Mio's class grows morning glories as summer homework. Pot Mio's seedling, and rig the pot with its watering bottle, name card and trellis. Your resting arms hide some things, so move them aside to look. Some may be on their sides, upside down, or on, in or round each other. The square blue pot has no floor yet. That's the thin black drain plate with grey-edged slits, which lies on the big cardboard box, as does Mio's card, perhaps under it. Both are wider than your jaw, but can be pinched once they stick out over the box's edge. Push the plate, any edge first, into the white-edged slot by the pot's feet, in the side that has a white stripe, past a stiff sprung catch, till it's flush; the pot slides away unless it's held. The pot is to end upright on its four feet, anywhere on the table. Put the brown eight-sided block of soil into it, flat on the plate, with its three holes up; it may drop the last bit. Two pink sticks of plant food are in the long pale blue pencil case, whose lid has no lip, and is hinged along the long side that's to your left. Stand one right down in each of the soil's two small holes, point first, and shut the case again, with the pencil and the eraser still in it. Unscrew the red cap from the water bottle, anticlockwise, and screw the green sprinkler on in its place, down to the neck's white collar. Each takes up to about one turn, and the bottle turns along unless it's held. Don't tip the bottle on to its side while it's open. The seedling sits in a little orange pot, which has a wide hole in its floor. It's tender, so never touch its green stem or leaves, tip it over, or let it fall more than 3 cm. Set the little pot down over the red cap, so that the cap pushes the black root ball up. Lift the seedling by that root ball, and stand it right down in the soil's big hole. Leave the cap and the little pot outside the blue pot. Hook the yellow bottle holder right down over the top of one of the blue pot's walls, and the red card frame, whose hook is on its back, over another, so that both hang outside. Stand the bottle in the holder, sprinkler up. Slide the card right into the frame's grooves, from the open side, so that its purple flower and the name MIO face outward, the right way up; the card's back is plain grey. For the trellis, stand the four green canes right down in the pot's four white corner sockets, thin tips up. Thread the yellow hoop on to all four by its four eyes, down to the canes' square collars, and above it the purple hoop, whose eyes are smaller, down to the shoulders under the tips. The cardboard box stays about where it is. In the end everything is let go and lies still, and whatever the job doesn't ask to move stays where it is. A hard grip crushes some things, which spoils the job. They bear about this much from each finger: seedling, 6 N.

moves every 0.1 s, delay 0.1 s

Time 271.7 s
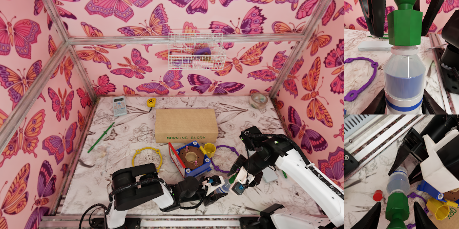C551 R554679315465593491426478564049 L550700317596522519520497402047

hold
hold
hold
R500500500500500500460
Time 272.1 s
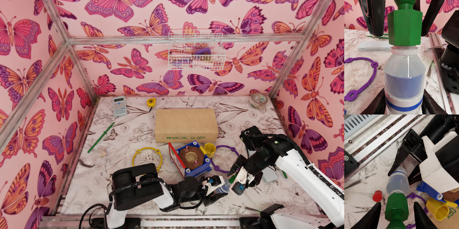C551 R554679315464593491427478564049 L550700317596522519520497402047

R500500500500500500460
R500500500500500500470
R500501500500500500472
R500500500500500500472
